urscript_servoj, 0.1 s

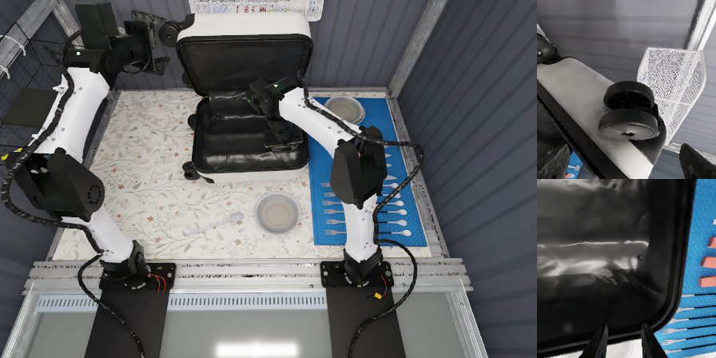R joints 36 115 107 -80 15 33, 342 -113 146, 18 -19 -96, 2 -98 20, 29. L joints -3 100 105 -27 21 -85, 511 212 382, 85 -41 -33, 32 -11 94, 93. Camera -179 -47 827, 52 -1 -86, -1 -100 1
servoj([0.6280, 2.0036, 1.8599, -1.3938, 0.2637, 0.5753]) # right
rq_move(175) # right
servoj([-0.0586, 1.7404, 1.8383, -0.4705, 0.3732, -1.4772]) # left
rq_move(1) # left

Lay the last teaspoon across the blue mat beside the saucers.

servoj([0.7049, 2.0120, 1.9180, -1.4355, 0.1857, 0.3973]) # right
rq_move(177) # right
